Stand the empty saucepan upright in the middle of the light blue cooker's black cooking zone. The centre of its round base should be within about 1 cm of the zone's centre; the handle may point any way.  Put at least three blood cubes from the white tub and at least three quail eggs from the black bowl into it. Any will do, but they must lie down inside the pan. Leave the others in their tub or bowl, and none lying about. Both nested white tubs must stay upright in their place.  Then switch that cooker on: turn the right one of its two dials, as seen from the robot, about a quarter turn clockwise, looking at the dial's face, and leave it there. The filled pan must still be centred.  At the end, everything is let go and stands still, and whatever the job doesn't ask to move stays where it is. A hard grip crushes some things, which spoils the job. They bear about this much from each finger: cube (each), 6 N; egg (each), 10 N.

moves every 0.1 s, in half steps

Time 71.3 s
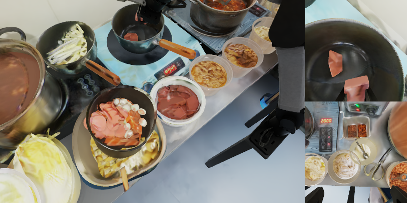C563 R651571431470589534575501566092 L488610385455582535520472594022

L469564523
L471554523
L471550521
L474546520
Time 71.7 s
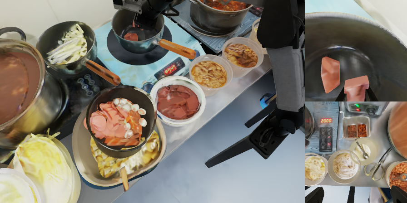C563 R651571431470589534575501566092 L485618387456583534520472594022

L476536517
L478524517
L478518517505500505500
L478518517
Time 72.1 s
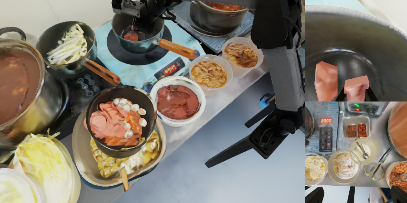C563 R651571431470589534575501566092 L484621389455583534520472594022

L480520516
L482524516
L485522515
L489516512
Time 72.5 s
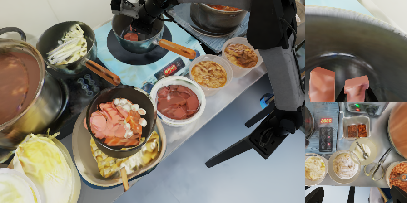C563 R651571431470589534575501566092 L482623390455583535520472594022

L491512511
L490508509
L490510509
L492510509
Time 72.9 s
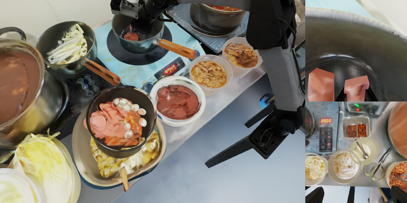C563 R651571431470589534575501566092 L482624390455582535520471594022

L494510508
L495508505
L499504504
hold
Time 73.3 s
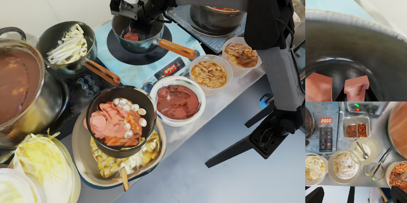C563 R651571431470589534575501566092 L481625391454581536521471593022

hold
hold
hold
L499500498498500499511
L499500498498500499511
